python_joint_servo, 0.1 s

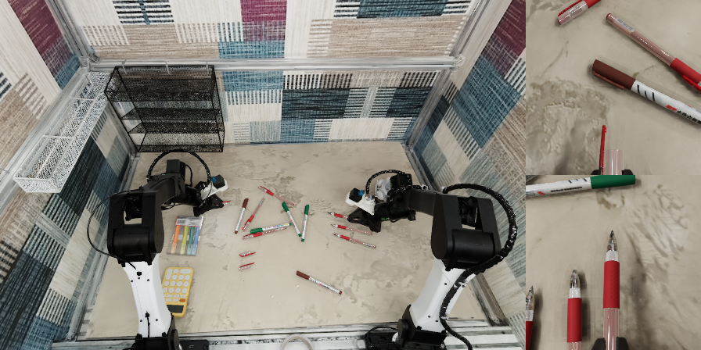R joints -9 110 63 -31 -45 -73, 373 -246 34, 24 68 -70, 93 -36 -3, 8. L joints 2 122 82 -35 46 73, 441 200 47, 19 -70 -68, -97 -24 -3, 12. Camera -113 56 880, 63 -1 -78, -3 -100 -1
right.servo_j([-0.151, 1.921, 1.094, -0.544, -0.791, -1.273])
right.gripper.move(0.008)
left.servo_j([0.039, 2.121, 1.437, -0.618, 0.797, 1.267])
left.gripper.move(0.012)

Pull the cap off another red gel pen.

right.servo_j([-0.176, 1.971, 1.114, -0.486, -0.817, -1.276])
right.gripper.move(0.000)
left.servo_j([0.064, 2.191, 1.460, -0.612, 0.820, 1.272])
left.gripper.move(0.000)
